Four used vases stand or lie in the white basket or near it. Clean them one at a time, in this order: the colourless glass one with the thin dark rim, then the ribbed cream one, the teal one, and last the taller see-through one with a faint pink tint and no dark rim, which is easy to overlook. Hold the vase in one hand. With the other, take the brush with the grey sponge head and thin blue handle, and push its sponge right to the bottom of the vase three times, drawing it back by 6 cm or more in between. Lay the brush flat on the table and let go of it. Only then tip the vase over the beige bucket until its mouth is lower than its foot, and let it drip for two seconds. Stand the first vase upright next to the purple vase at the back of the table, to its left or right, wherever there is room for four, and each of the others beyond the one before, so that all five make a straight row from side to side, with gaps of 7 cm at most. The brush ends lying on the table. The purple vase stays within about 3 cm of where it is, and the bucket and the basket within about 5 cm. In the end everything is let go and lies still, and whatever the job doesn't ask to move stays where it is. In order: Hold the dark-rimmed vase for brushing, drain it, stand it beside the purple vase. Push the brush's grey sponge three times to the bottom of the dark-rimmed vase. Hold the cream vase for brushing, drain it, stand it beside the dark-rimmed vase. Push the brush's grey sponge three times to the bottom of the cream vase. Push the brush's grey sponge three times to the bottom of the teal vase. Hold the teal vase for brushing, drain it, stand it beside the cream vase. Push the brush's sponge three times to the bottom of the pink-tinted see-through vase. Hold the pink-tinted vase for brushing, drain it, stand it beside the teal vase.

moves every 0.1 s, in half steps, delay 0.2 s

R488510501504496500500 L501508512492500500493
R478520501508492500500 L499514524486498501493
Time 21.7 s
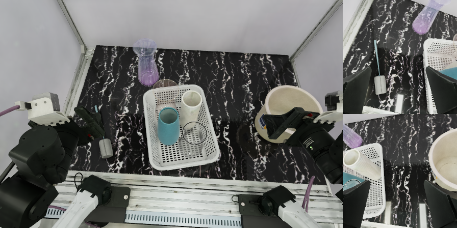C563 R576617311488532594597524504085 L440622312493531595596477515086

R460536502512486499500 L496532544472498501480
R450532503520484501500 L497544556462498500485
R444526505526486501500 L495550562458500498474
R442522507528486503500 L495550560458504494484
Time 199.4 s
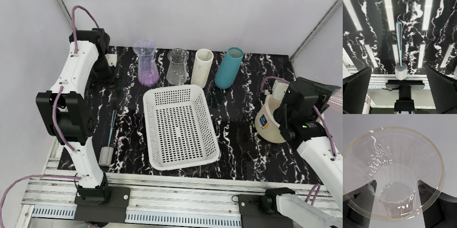C563 R627624333581517557494407537065 L439664355500600502600500494085

R507522490482510491490 L498508500
R507522490482510491490 L498508500
R507522490482510491490 L498508500
R507522490480510491490 L498508500
R507522490482508491490 L498508500
R505520490482508491490 L498506500
R505518490484506493490 L498506500
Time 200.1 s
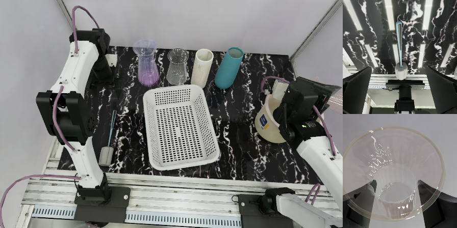C563 R627625333581517555494408538065 L439665355500600502600500494085

R505518490486506493490 L500504500
R505518490486506493490 L500504500
R505518490486506495490 L500504500
R505516490486506495490 L500504500
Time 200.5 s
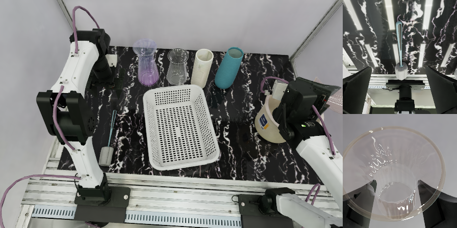C563 R627625332582517555493408539065 L439665355500600501600500494085

R505516490488506495490 L498504500
R505516490488506495490 L498504500
R505516490488506495490
R505516490488506495490
R505516490488506495490
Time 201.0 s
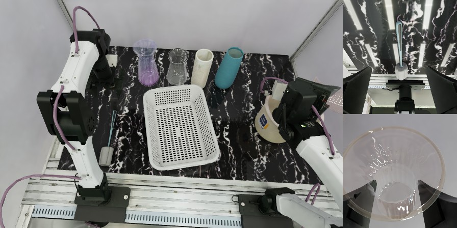C563 R627625332582518555493408539065 L439665355500600501600500494085

R506514492488506495490
R504512494490504497490
R502508496492502496490
R502506496494502498490
R502506496494502498490
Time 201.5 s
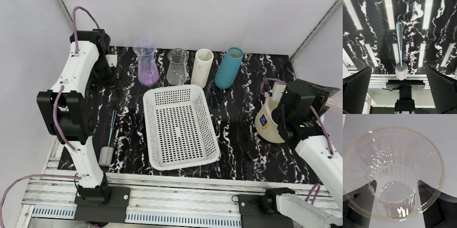C563 R627626332583518553493409542065 L439665355500600501600500494085

R502506498
R502506498
R502506498
R502506498
R502506498
R502506498
R500504498
hold
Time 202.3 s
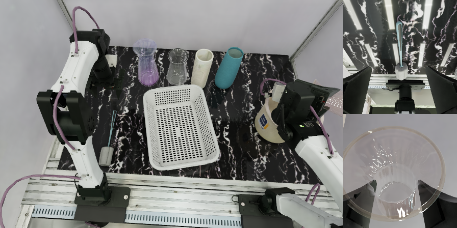C563 R628627331583518552492410543065 L439665355500600501600500494085

hold
hold
hold
hold
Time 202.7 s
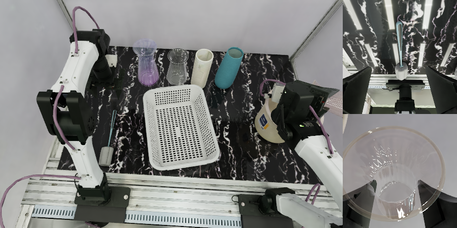C563 R628627331584518552492411544065 L439665355500600501600500494085

hold
hold
hold
hold
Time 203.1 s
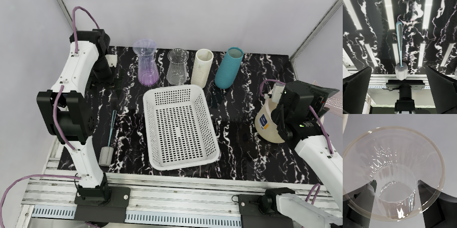C563 R628627331584518552492411545065 L439665355500600501600500494085

hold
hold
hold
hold
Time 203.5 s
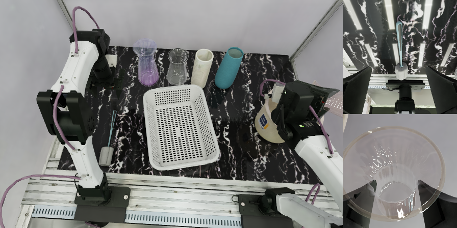C563 R628627331584518552492411545065 L439665355500600501600500494085

hold
hold
hold
hold
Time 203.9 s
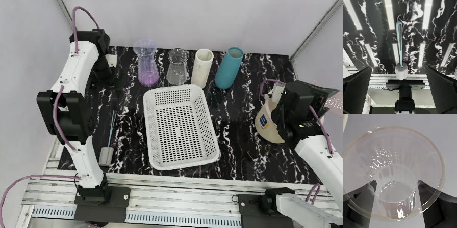C563 R628627331584518552492411545065 L439665355500600501600500494085

R488496507506496508490
R479494513511494513490
R465490522519490525490
R453482530528486533490
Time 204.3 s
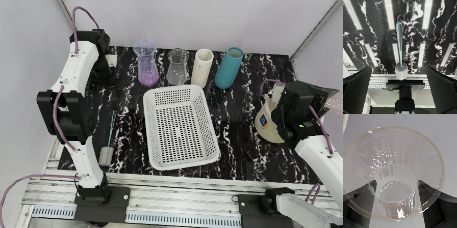C563 R628628331584520551493411545065 L439665355500600501600500494085

R452478536534484540490
R454480540534482546490
R468484546532482548490
R475484551531482551490
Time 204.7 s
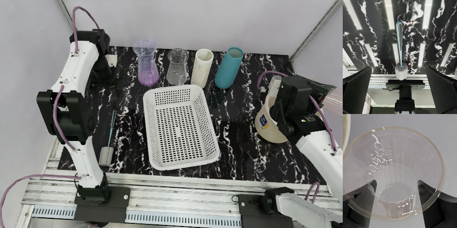C563 R622624334579523557505405532065 L439665355500600501600500494085

R479482563531478553490
R480480575531476555490
R484476587531474555490
R483472597531472555490
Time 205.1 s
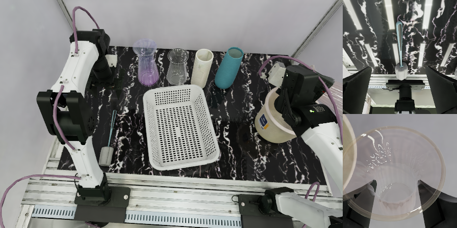C563 R620621342569531565523405521065 L439665355500600501600500494085

R482476577526476543490
R480474581526474541490
R478470585528474541490
R482464579528476537490
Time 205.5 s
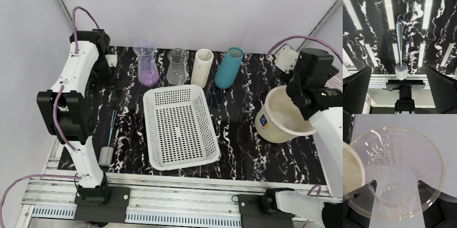C563 R620621352558538572540410516065 L439665355500600501600500494085

R481458591532476538490
R475456595534472540490
R475450593534474538490
R473442599540474538490
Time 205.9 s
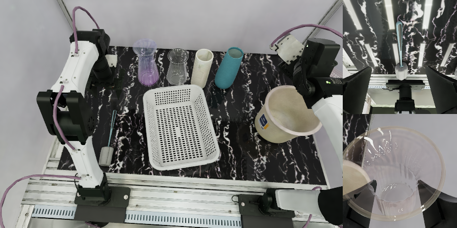C563 R620622363547542578552416514065 L439665355500600501600500494085

R469436602544472540490
R469430596544474538490
R465428604548472542490
R459428608550472544490
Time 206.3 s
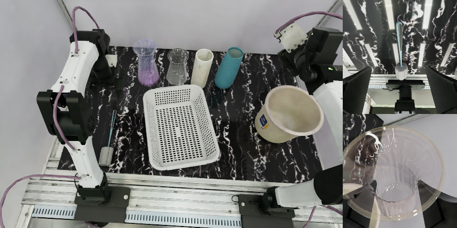C563 R618623375535545582564425514065 L439665355500600501600500494085

R461426594548474540490
R455438592546472544490
R450444589544472548490
R448462581541474550490
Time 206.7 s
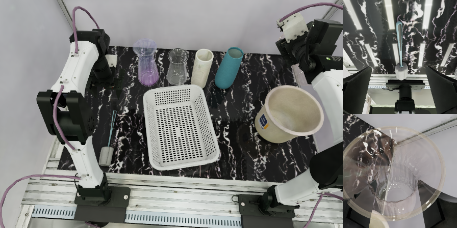C563 R616626386523544587575435513065 L439665355500600501600500494085

R448478573537474550490
R447488561532476548490
R443492555533476552490
R441500553533476558490
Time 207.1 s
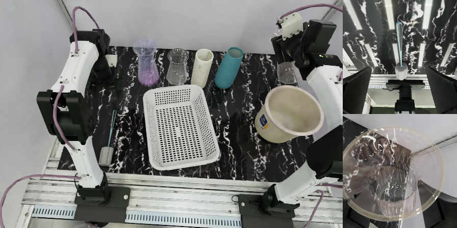C563 R612633393511544589585449515065 L439665355500600501600500494085

R438510547531476562490
R434514545531474566490
R436512539531474566490
R440504535531472566490
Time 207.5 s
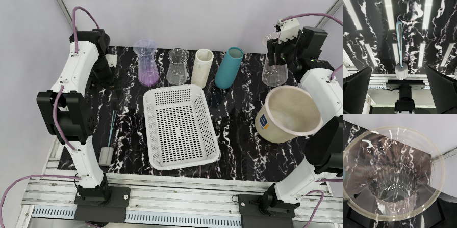C563 R607644397499544590593468516065 L439665355500600501600500494085

R447496531533474560490
R451490529533474554490
R459480524532476542490
R461474522532478532490
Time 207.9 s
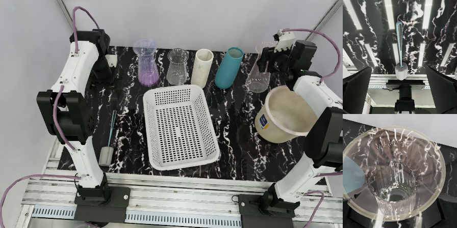C563 R603659399485542590598495519065 L439666355500600501600500494085

R463480516529480523490
R464494510525480519490
R466500506519482517490
R468508502513482515490
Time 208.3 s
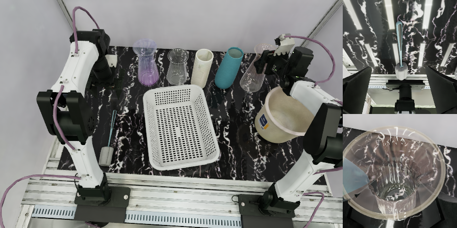C563 R602660401481533593598500520064 L439666355500600501600500494085

R470520494503484516490
R469534488495484516490
R469546482487486519490
R469558476481486519490
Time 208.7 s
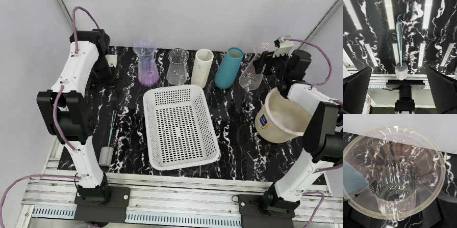C563 R602661402480528594598499521064 L439666355500600501600500494085

R469558476481486519522
R471558475483486519522
R471558475483486519521
R471550477485486519500
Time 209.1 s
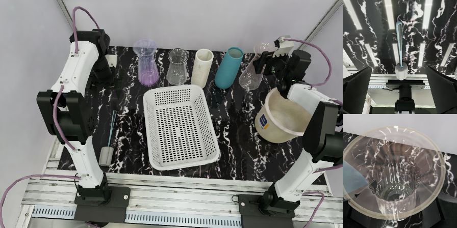C563 R602661402480528594598499521074 L439666355500600501600500494085

R471538481487486519500
R471532481487486519500
R471532481489486519500
R471532481489486519500
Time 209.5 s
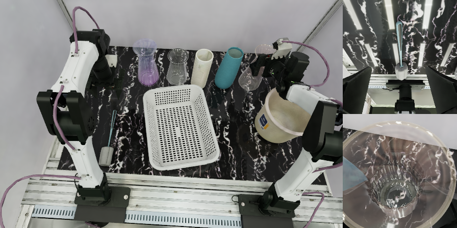C563 R601664402480530593598500521085 L439666355500600501600500494085

R471530481489486517500
R473518471491486516500
R476504461491486516500
R481502439489486517500
R484490423489486515500
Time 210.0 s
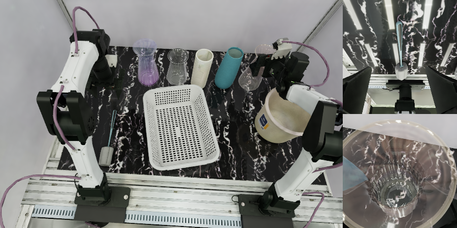C563 R601665401480532593598501521085 L439666355500600501600500494085

R490462412493484514500
R490440414499484512500
R490424414501482512500
R487422411499482512500
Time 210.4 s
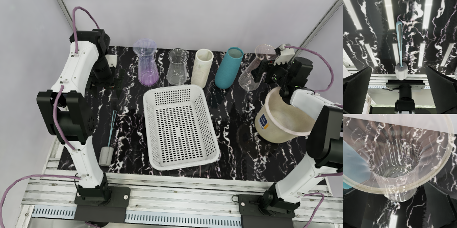C563 R604664392480535591598503520085 L439666355500600501600500494085

R488400415501482510500
R490382418503482510500
R484396427501482510500
R483410437501482510500
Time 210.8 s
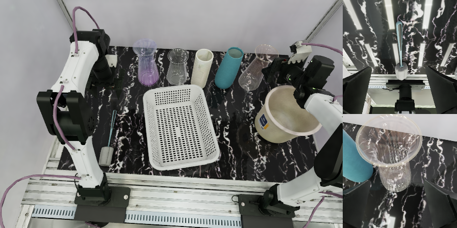C563 R607651384481533593598501520085 L439666355500600501600500494085

R476440459501482510500
R473466477502484508500
R469480486503484510500
R471484487503484510500
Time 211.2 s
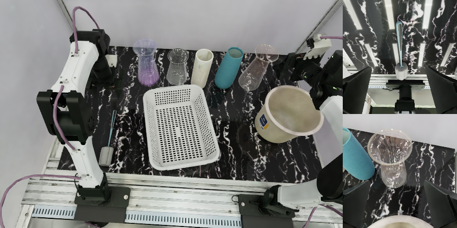C563 R610638378481530593598499520085 L439666355500600501600500494085

R469484488503484510500
R469484488503484510500
R469484488503484510500
R469484488503484510500
R469484488503484510500
R471484489501486510500
R475486489501488510500
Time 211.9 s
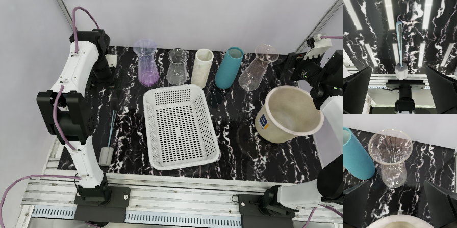C563 R609638378480530593598499521085 L439666355500600501600500494085

R482490491500492508500
R486492495500494508500
R488492495500494506500
R488494495500494506500
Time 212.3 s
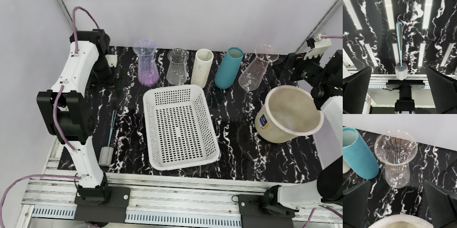C563 R608637377477530593597500524085 L439666355500600501600500494085

R488494495500494506500
R488494495500494506500
R488494495500494506500
R490494495500494506500
R490494497500494506500
R490494497500496506500
R490494497500496506500
R490494497500496506500
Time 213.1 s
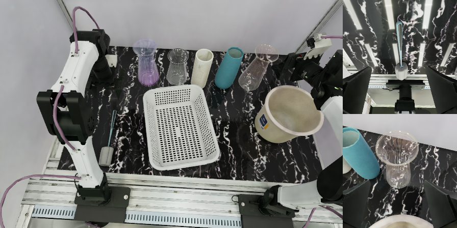C563 R607637377476529593597500525085 L439666355500600501600500494085

R490494497500496506500
R490494497500496506500
R492494496500496506500
R492494496500496504500
R494494496
R496496496
R496496498
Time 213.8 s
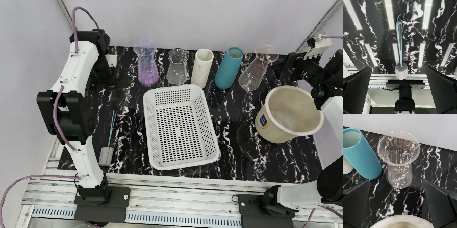C563 R607636377475529592597501525085 L439666355500600501600500494085

R496498498
R496498498
R496498498
R496498498
R496498498
R496498498
R498498498
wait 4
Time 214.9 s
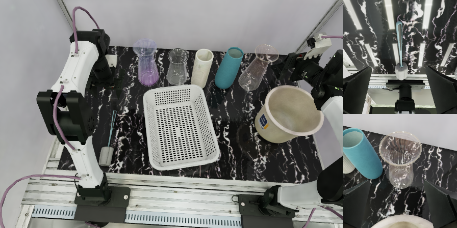C563 R606636376474529592596502526085 L439666355500600501600500494085

hold
hold
hold
hold
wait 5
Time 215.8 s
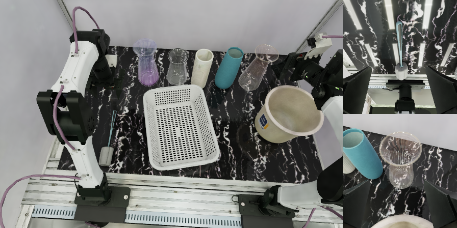C563 R606636376474529592596502526085 L439666355500600501600500494085

hold
